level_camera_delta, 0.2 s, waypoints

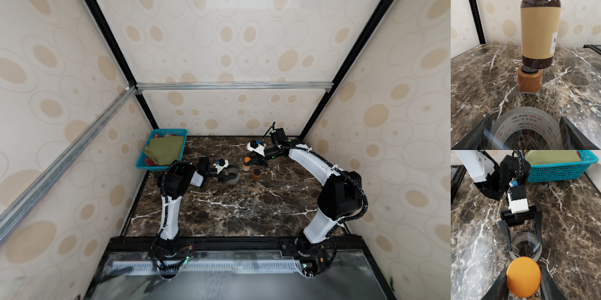R 129 591 427, -83 56 6, 8 2 100, 32. L 44 721 432, 98 13 13, 13 0 -99, 73. Camera 798, 0 77 64, 100 -1 0

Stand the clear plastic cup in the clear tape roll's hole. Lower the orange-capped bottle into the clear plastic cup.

R467500506499500500498 L500503499498500500498
